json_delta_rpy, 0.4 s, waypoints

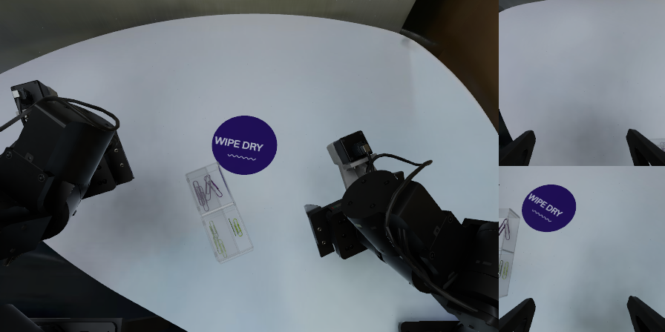R 202 -117 107, 58 25 -78, 39 -92 0, 91. L 253 252 134, 60 22 -77, 34 -94 -1, 92. Camera 60 13 599, 37 0 -93, 0 -100 0

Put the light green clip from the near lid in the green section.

{"done": true}
